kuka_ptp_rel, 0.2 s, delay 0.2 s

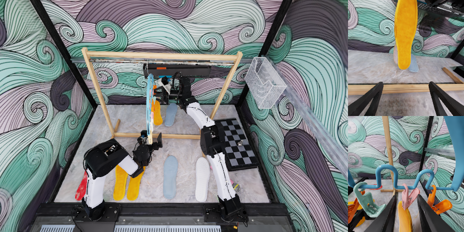R joints 20 141 131 9 -66 -4, 525 58 312, 7 100 0, 100 -7 6, 38. L joints -43 118 35 78 -34 -12, 391 70 110, 98 -16 -8, -14 -98 17, 90. Camera -126 -64 877, 65 1 -76, 1 -100 -1

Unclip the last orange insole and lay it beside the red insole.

R: PTP_REL {A1 0.00, A2 0.00, A3 0.05, A4 -0.05, A5 -0.03, A6 -0.05}
L: PTP_REL {A1 1.81, A2 2.95, A3 5.30, A4 -1.46, A5 1.63, A6 -0.16}
L: GRIP(91.1)
